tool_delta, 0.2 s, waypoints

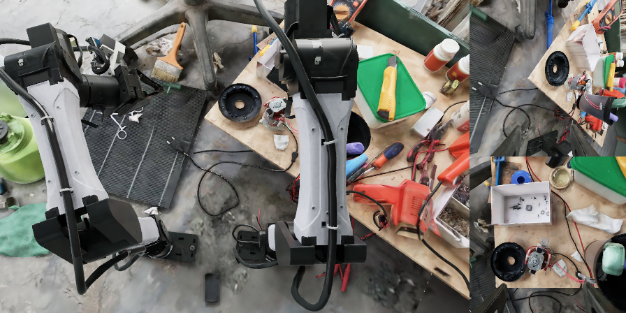R 136 522 332, 20 88 43, 77 13 -62, 73. L -171 559 334, 63 69 37, 71 -70 8, 46. Camera 842, 1 94 33, 100 -1 0

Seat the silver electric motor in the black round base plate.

R491476517493497514501 L500500500500500500501
